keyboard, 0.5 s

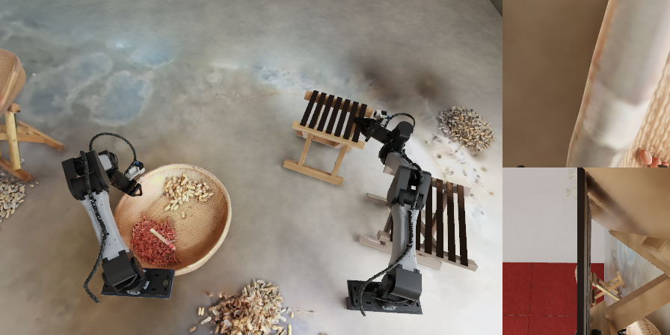R 450 866 745, -77 -3 64, -3 100 2, 5. L -526 1113 531, 16 99 4, 87 -12 -48, 74. Camera 1202, 1 86 51, 100 -1 0

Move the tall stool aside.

R> a2 f48 s7 k7 q1 j2 x5
